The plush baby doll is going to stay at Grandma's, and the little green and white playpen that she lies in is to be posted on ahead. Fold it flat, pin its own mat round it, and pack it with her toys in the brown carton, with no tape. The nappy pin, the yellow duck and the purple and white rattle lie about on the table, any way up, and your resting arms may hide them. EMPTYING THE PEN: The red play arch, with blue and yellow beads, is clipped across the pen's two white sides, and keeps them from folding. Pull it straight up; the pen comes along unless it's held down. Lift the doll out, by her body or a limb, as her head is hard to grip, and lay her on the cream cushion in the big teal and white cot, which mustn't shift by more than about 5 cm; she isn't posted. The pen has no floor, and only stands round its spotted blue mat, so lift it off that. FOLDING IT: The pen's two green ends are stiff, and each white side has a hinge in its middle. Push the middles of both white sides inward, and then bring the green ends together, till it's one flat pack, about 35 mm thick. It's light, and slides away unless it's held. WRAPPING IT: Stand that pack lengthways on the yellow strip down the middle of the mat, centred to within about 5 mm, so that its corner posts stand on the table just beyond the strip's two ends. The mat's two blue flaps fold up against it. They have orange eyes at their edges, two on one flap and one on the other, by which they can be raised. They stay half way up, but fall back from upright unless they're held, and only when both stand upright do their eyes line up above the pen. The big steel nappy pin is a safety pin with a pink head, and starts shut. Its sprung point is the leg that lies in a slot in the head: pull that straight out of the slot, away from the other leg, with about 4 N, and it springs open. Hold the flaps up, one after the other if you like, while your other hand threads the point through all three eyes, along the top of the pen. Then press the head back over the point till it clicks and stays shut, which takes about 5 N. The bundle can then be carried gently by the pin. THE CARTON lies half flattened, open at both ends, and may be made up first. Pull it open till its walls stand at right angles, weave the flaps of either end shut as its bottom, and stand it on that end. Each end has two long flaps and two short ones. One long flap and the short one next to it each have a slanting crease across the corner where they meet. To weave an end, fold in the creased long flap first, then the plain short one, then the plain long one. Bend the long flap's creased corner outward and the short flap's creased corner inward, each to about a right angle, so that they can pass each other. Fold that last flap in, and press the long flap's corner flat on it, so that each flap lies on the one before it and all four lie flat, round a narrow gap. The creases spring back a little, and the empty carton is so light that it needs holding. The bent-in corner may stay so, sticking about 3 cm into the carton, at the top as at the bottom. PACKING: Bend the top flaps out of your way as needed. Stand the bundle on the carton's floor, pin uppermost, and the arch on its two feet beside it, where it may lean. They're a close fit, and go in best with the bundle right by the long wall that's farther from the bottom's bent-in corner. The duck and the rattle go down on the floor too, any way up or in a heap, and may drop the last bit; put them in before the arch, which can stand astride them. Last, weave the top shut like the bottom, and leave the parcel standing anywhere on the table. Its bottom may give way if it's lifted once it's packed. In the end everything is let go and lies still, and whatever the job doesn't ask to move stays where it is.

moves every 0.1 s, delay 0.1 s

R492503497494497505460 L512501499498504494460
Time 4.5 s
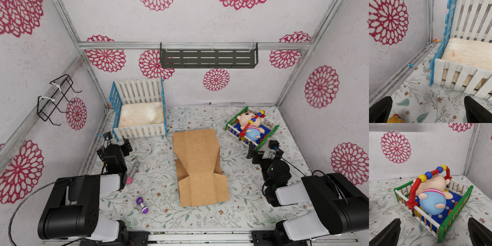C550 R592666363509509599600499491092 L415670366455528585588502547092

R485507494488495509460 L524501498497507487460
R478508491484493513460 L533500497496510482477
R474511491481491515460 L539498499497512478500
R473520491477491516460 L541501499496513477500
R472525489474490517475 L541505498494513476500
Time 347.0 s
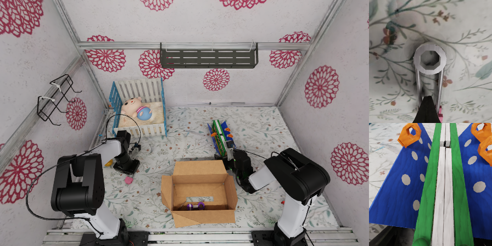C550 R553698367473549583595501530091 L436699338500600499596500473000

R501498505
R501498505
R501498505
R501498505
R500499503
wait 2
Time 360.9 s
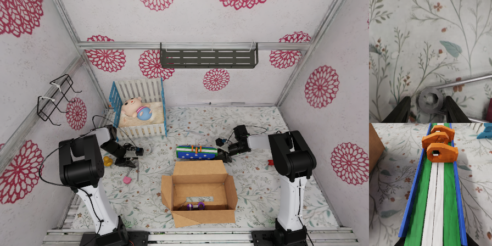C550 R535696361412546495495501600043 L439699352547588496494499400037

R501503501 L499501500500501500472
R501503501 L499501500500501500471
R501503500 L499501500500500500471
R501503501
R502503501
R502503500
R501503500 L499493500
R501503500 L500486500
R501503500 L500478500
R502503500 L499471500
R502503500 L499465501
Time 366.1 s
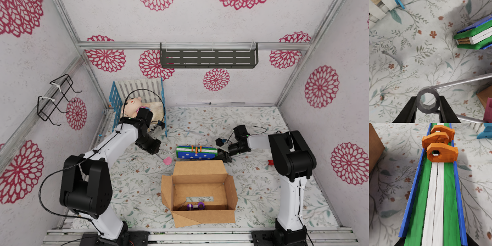C550 R535696361412546495495502600043 L467675358518596520587494451029

L510507514500479504490
L508512511500485504490
L508514509501490503490
L510513510501494503490
L511514510502496502490
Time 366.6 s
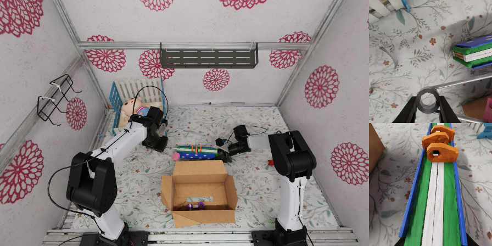C550 R535696361412546495495502600043 L472674359512597521595495468029

L512514511502497502490
L512512512503497502490
L511512513504497502490
L510511515505497502490
L510510516505498502490
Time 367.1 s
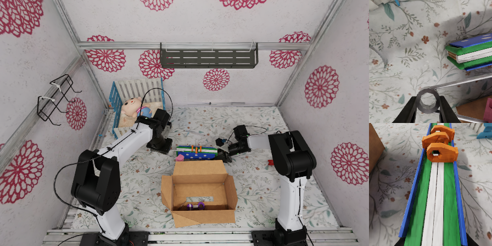C550 R535696361412546495495502600043 L477677357511598518595495469029

L509510516505498502490
L509511515505498502490
L508509516505498501490
L506507516505498501490
L503507516505498501490
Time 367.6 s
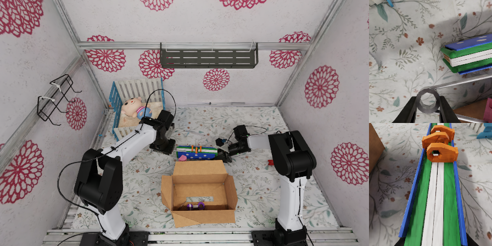C550 R535696361412546495495502600043 L480678357510598519595496470029

L502507516505498501490
L503506516505498501490
L502506515505498501490
L502507515505499501490
L502506515505499501490
L502506515505499501490
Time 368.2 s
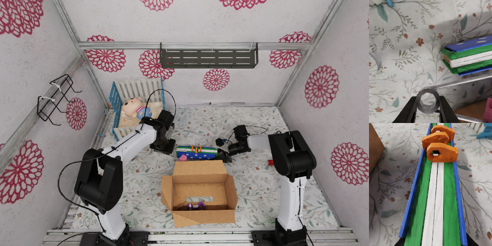C550 R535696361412546495495502600043 L480678357510598519595496470029

L502507514504499502490
L502506514504499502490
L502507514504499502490
L502507514504499502490
L502507514504499502490
L502507514504499502490
L502507514504499501490
L502507514504499501490
L502507514504499501490
L502507514504499501490
L502507514504499502490
L501505512504499501490
L501502510504499501490
L501500508504499500490
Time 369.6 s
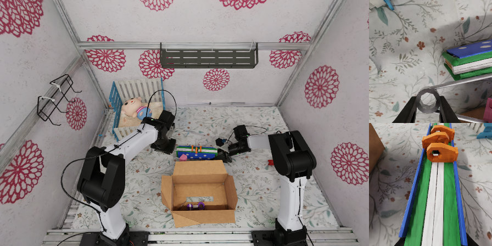C550 R535696361412546495495502600043 L481680359509598520595497471029

L501500507503499501490
L501500505
L501500505
L501500505
L500500505
